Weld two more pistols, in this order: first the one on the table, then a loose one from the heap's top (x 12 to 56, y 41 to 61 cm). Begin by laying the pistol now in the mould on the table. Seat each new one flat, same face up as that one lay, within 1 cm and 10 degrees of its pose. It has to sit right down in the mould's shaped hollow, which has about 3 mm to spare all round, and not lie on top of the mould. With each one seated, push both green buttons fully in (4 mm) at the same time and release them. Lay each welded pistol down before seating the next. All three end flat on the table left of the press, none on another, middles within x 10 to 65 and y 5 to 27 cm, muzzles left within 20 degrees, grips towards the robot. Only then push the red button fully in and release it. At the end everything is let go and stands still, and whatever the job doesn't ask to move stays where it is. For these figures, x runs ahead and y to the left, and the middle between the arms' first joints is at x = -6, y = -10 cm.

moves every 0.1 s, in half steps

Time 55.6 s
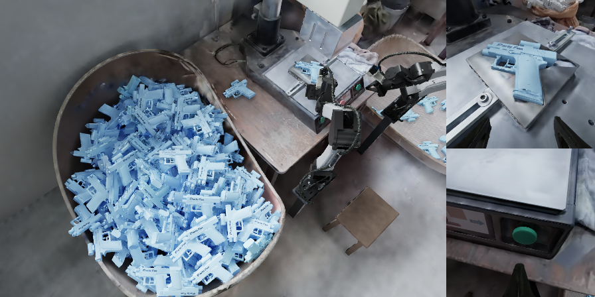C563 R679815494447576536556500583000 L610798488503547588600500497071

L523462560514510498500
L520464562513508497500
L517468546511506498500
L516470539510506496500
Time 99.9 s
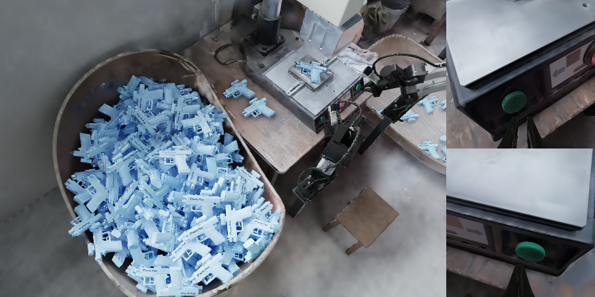C563 R675818495444576533552501585000 L623817448482563576597500522026

R537470484502510499500 L503412495502494499540
R530482495502512496500 L491418508501498502533
R522486504502512496500 L480432517500504506526
R515488511502512499500 L478432530502508506510
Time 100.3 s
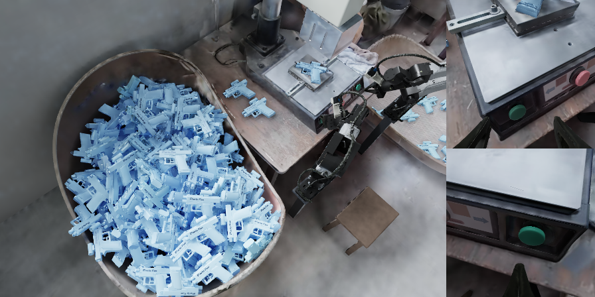C563 R678817493445577534554501584000 L621805451480560577597499526071

R508484509501508502500 L484438551508518503500
R504482507501506502500 L491446569513528502500
R502482506503506503500 L494454582518536500500
R502484506 L503454595524540500500
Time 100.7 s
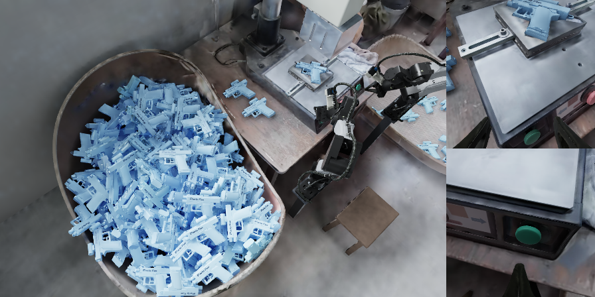C563 R679816494446576535556501583000 L613800459482558579598501521071

R504490505 L512450601528544499500
R501496502 L516448603530544498500
L520442608533542498500
L522434613534540497500
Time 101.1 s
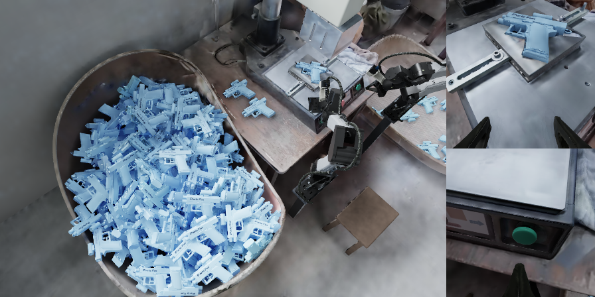C563 R679815494446576537557500582000 L609801472492554584600501508071

L527436598531534496500
L529440597529530496500
L529444597526526496500
L526450578521520497500
